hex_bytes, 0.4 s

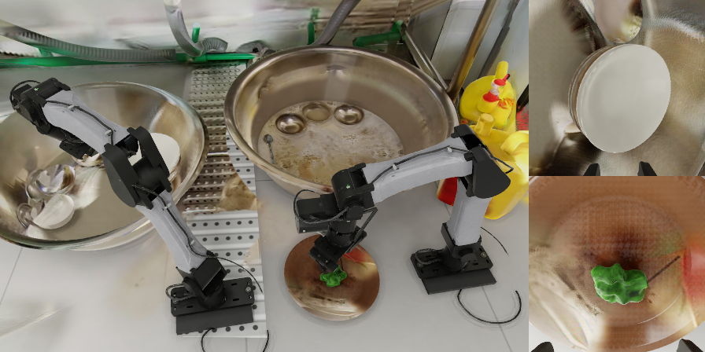R 168 834 478, 2 100 0, 69 -1 72, 82. L -408 702 728, 19 83 53, 49 -55 68, 27. Camera 944, 0 75 66, 100 0 0

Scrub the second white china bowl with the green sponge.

7FB8017F88008008001917FB8008027F77FF7FAB29
